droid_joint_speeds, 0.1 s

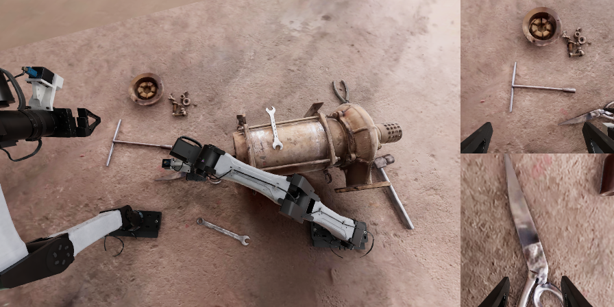R joints 67 148 137 -58 -9 -22, 197 168 52, -1 39 -92, 100 2 0, 56. L joints 13 76 98 -83 6 11, 277 427 313, 48 0 -88, 0 -100 0, 95. Camera 82 3 774, 25 3 -97, 5 -100 -2

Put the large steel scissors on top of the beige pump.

[0.00, 0.00, -0.05, 0.06, 0.01, 0.01, 0.41, 0.00, 0.00, 0.00, 0.00, 0.00, 0.00, 0.00]
